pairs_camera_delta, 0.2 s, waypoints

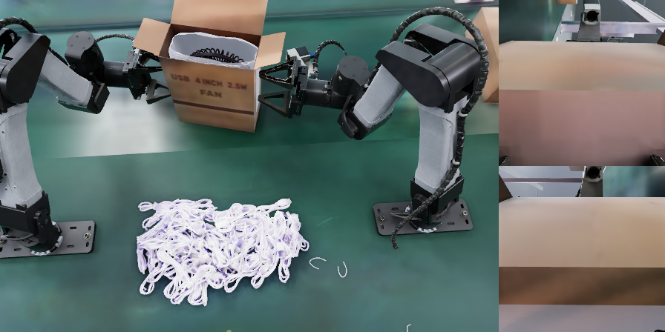R 32 -171 835, -99 -13 5, 0 40 91, 86. L -180 -197 871, 99 9 -6, -1 -45 -89, 85. Camera 809, -2 -43 -90

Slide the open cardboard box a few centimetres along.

R: position x=-6 y=+4 z=+15 rotation rx=-2.4 ry=+1.8 rz=-0.2 grip=-1 | L: position x=+8 y=+4 z=-2 rotation rx=+0.1 ry=+0.0 rz=-0.1 grip=+1
